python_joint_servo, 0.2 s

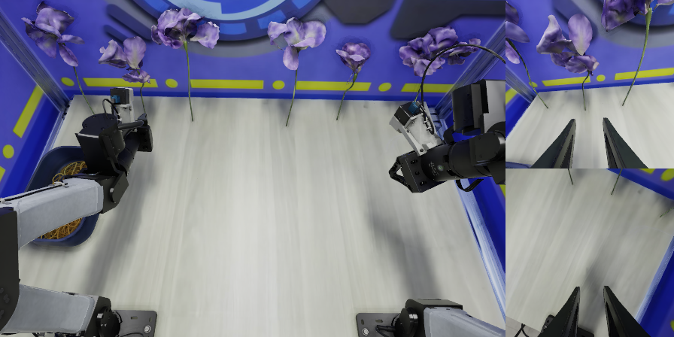R joints -1 71 69 -65 -10 -23, 275 -283 197, 38 17 -91, 42 -91 0, 33. L joints -6 89 37 34 -9 4, 442 290 150, 95 6 -31, 2 -99 -11, 38. Camera -11 5 702, 50 1 -87, 1 -100 0
right.servo_j([-0.009, 1.244, 1.206, -1.138, -0.174, -0.402])
right.gripper.move(0.033)
left.servo_j([-0.099, 1.556, 0.646, 0.588, -0.154, 0.068])
left.gripper.move(0.038)

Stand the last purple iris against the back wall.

finish()
